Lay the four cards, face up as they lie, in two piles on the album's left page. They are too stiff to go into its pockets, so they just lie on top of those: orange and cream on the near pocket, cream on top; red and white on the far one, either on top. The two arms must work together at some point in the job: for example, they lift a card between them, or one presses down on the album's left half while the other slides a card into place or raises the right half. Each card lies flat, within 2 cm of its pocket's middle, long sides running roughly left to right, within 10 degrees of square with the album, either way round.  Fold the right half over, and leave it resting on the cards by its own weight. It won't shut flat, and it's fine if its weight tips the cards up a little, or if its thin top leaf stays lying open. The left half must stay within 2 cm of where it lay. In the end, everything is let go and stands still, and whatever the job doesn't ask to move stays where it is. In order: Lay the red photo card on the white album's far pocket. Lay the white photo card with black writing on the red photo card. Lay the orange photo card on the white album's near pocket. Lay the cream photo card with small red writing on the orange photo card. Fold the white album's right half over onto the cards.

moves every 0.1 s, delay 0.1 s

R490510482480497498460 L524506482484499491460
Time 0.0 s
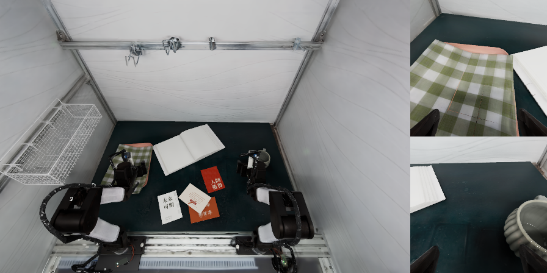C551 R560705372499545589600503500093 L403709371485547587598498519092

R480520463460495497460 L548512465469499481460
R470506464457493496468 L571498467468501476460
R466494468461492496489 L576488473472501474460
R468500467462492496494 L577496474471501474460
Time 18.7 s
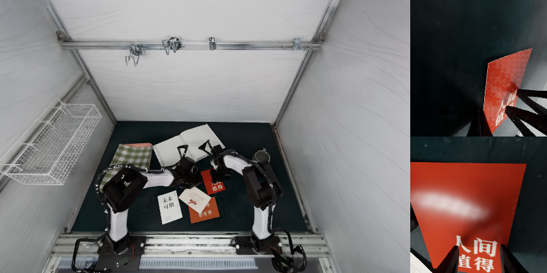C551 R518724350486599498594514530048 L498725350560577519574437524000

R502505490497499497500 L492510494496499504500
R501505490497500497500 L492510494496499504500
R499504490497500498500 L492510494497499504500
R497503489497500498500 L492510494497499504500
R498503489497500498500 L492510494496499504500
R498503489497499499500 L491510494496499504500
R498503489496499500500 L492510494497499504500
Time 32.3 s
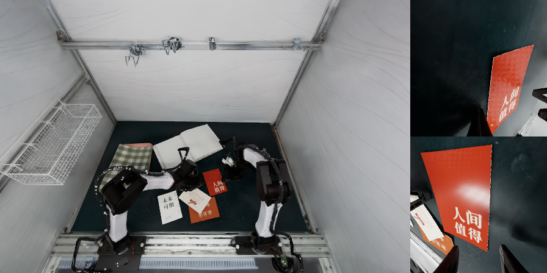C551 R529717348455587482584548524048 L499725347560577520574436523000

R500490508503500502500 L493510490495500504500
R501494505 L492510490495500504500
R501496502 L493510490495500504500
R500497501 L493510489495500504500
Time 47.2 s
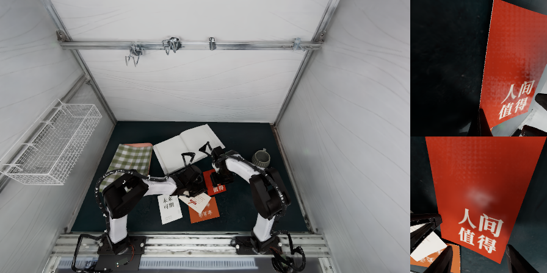C551 R522715344488599496595512528062 L504725339561577518574437524000

R504505527 L492512495497499505500
R497507513498496499500 L492512494497499505500
R496504504499496499500 L492512495497499505500
R498498498500497500500 L492512495497499505500
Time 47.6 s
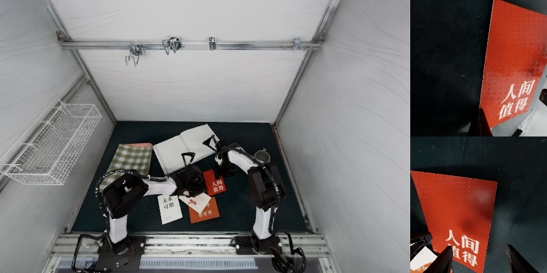C551 R524717351489599495595512527062 L504725339561577518574437524000

R498496498 L492512495497499505500
R498496499 L492512495497499505500
R498496498 L492512495497499505500
R498496499 L492512495497499505500
R498496499 L492512494497499505500
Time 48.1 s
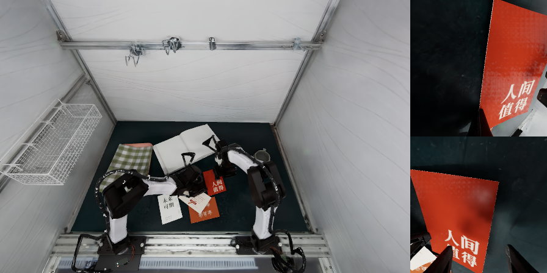C551 R524717351489599495595512528062 L504725339561577518574437524000

R498496500 L492512494497499505500
R498496500 L492512495497499505500
R498496501 L492512495497499505500
R499497500 L492512495497499505500
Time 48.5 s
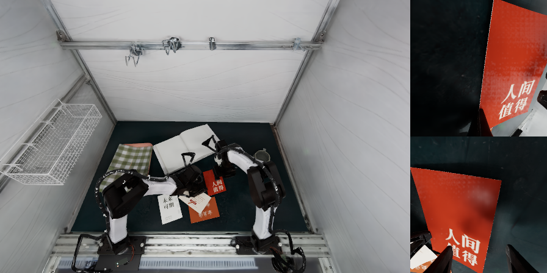C551 R524717351489599495595512529062 L504725339561577518574437524000

R499497501 L492512495497499505500
R500498500 L492512495497499505500
L492512495497499505500
L492512495497499505500
L492512495497499505500
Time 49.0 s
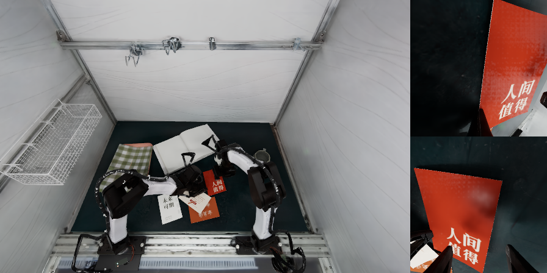C551 R524716351489599496595512529062 L504725339561577518574437524000

L492512494497499505500
L492512495497499505500
R495495499495503518500 L492512495497499505500
R490488498491506536500 L492512495497499505500
R495489500489504546500 L492512495497499505500
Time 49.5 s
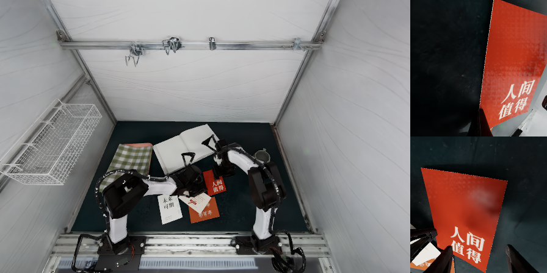C551 R522715350477597493593524527062 L504725339561577518574437524000

R502493501490502549500 L492512494497499505500
R497499499491499545500 L492512494497499505500
R491506496490499542500 L492512495497499505500
R484510493490499535500 L492512495497499505500
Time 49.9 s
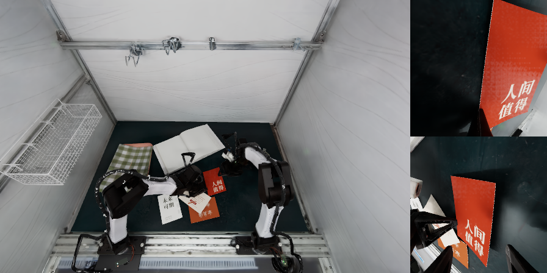C551 R526712353439578490576562519062 L504725339561577518574437524000

R481508491490500530500 L492512494497499505500
R479505491492500522500 L492512495497499505500
R480505491493500516500 L492512495497499505500
R487506492494501511500 L492512495497499505500
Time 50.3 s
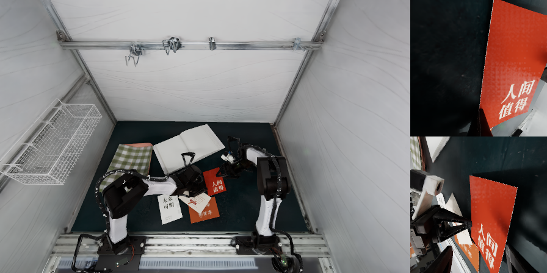C551 R521713352423563485561578515062 L504725339561577518574437524000

R492507493494501507500 L492512494497499505500
R495508494494501505500 L492512494497499505500
R496508495494500504500 L492512495497499505500
R497509495494500504500 L492512495497499505500
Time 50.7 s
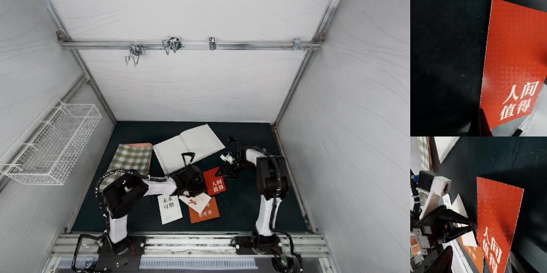C551 R519713351421560485558580515062 L504725339561577518574437524000

R497509495494500503500 L492512495497499505500
R498507495495500502500 L492512495497499505500
R499502496 L492512495497499505500
R499500497 L492512495497499505500
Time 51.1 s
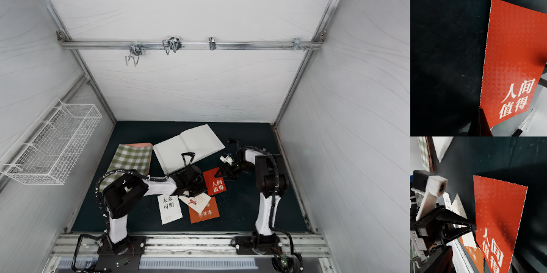C551 R519715351420557483556582512062 L504725339561577518574437524000

R499500497 L492512494497499505500
R500501498 L492512494497499505500
R500501498 L492512495497499505500
L492512495497499505500
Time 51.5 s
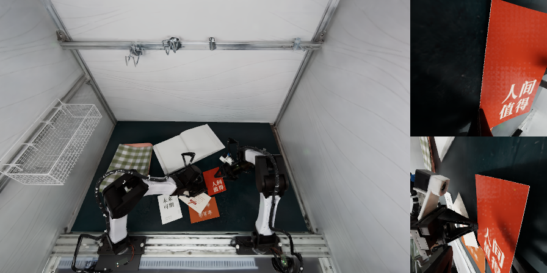C551 R518715350419556482555583511062 L504725339561577518574437524000

L492512495497499505500
L492512495497499505500
R500500499500500504460 L496508497498499503500
R499500499500499509460 L499503500500500501500
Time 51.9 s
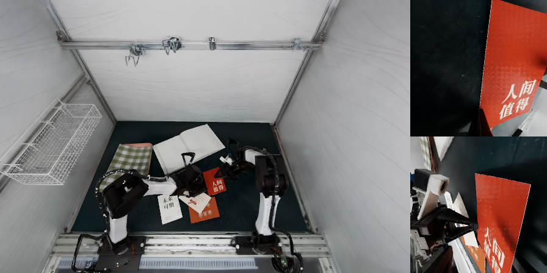C551 R518715350419556482555583511044 L504725339561577518574437524000

R500501499499499512460 L498502499
R501502500499500513477 L497502498
R503500503499501513489 L495498498
R502499504499501513500 L494494497
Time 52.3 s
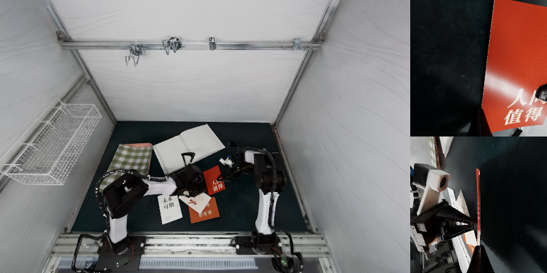C551 R519718348414546480546589509000 L504725339561577518574436523000

R502498504498501510500 L490480496
R502496502496501508500 L486466495
R504476504495503504500 L483447494498499505500
R506458508496505502500 L486428497499499508500
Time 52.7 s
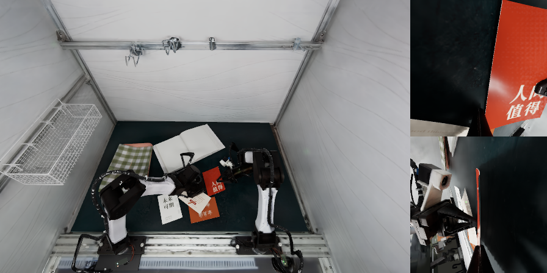C551 R518718347410538477538592505000 L499723336556582514577442527000

R501445526500511500500 L469429498501496505500
R495437542504516499500 L448438498503493502500
R476438554507523501500 L423460491502491502500
R459444559509528503500 L416474490501490502500
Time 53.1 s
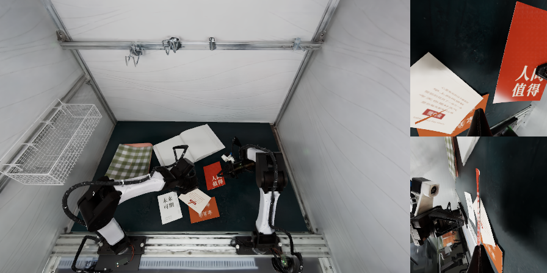C551 R517705355409539489540592500000 L485707335550585517578447532000

R443457562507535505500 L421478490502491500500
R435464570505542507500 L425478490504492499500
R434473579505549505500 L427478489504493498500
R430474586506555505500 L428480489505494498500
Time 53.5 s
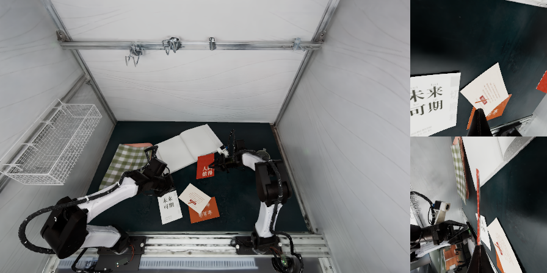C551 R503703363409542505541591489000 L456705333544587523575451545000

R426471589508558505500 L428483488504495498500
R428470589510559506500 L429487486504496498500
R438476586508557506500 L430490484504498499500
R452478585508555505500 L431492483504499499500
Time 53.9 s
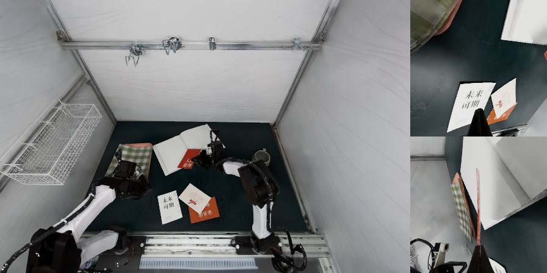C551 R475706377421548538541588474000 L428705331539588528566452557000

R458474583510552505500 L459491487505504499500
R457474576510549504500 L487489493506508499500
R456478564510542505500 L508487499507511499500
R457484554509536506500 L508486504507507499500
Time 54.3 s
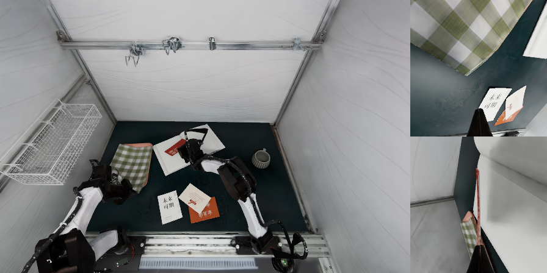C551 R456705396441545567530589466000 L416706326539588527565453559000

R472494541508527506500 L505486506507505499500
R485502533508520507500 L504486507507503499500
R501512523506514505500 L503487507507502499500
R505514518505510504500 L501488507506501500500
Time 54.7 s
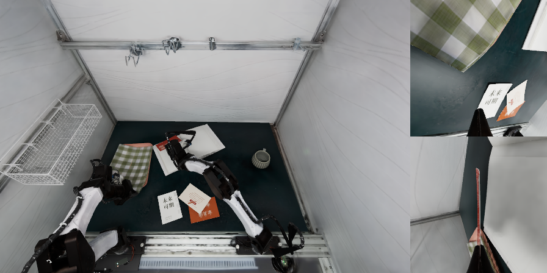C551 R445713403452544576525590464000 L418705326541587527567451556000

R506499517507508506500 L500491506504500500500
R506493515506508505500 L500495504
R507492514505507505500
R508491514504507504500
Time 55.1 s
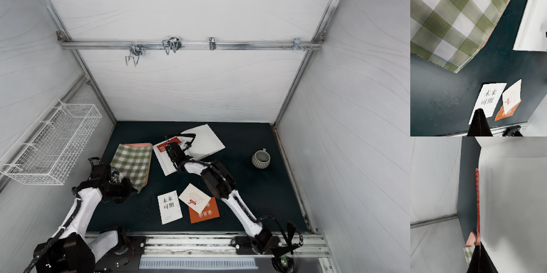C551 R445714403452541577523591466000 L418702328542586530567449553000

R508491514504507504500
R507492513504507504500
R506492511504507503500
R506492510503506503500
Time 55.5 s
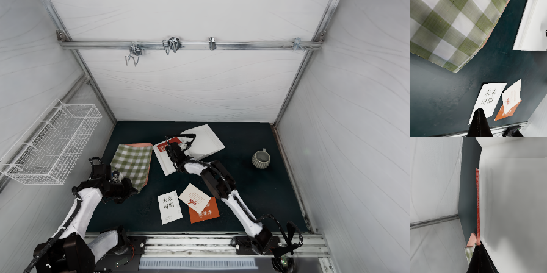C551 R445714404453539579521592467000 L418702328542586530567449553000

R504492507502504502500
R502492505502502502500
R501493503
R499493502
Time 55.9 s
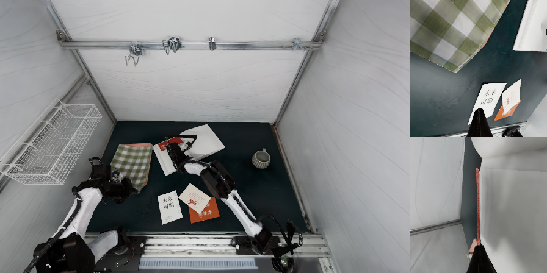C551 R447714406456538581519592467000 L418702328542586530567449554000

R498493501
R498494500
R498495500
R498496500
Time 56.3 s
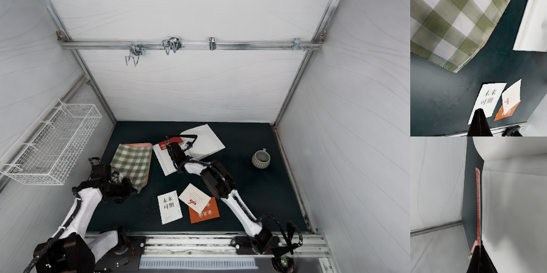C551 R447714406456537582518593467000 L418702328542586530567449554000

R498496499
R498497499
R498497499
R499497499
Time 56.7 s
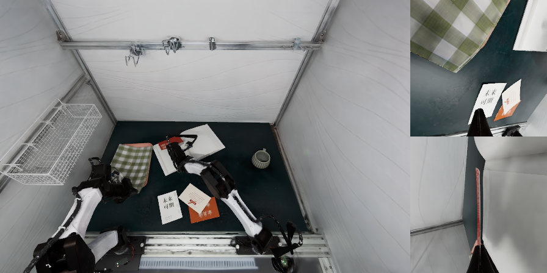C551 R446713406456537582518593468000 L418702328542586530567449554000

R499497500
R499497500
R500497500
hold
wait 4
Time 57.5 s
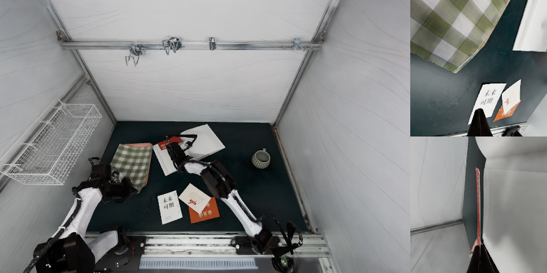C551 R446713406455537581518593468000 L418702328541586530567449554000

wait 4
R497499501
R494499502
R495499502
R493504501
R493513500498500497500
R494515499497500497500
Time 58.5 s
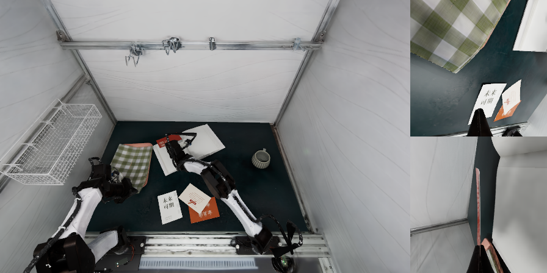C551 R444707408454533582516594470000 L418702328541586530567449554000

R496521498497500497500
R499529496496500495500
R500531496495500495500
R500530496496500495500
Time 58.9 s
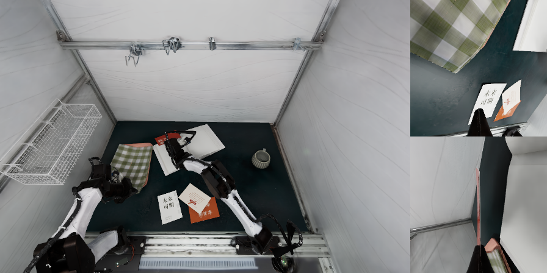C551 R444705409454532583515595471000 L418702328541586530567449554000

R500529496496500496500
R500526497497501496500
R501516498498501497500
R500505499
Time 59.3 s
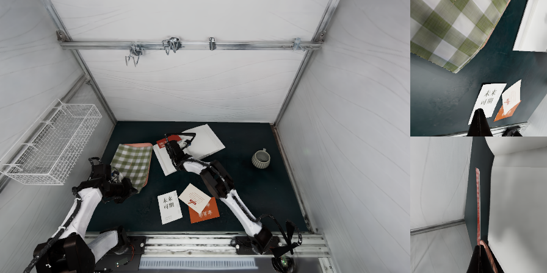C551 R445714408456538581519593467000 L418702328541586530567449554000

R499495499
R498493500
R498493500
R497493499
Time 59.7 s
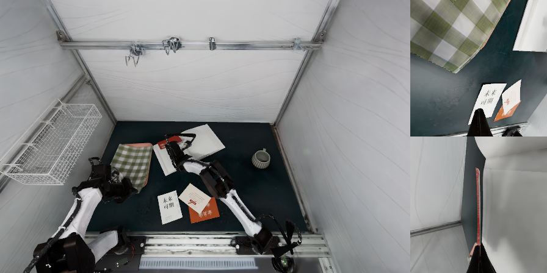C551 R445714408456538582519592467000 L418702328541586530567449554000

R497494499
R498494500
R499495500
R500495501
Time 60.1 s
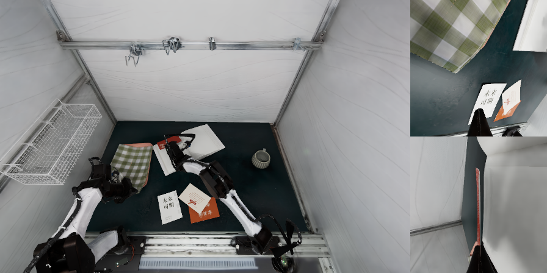C551 R444714408456538582519593467000 L418702328541586530567449554000

R500496501
R500496501
R501500501496500498540
R501504500492500496540
R503503497489500494529
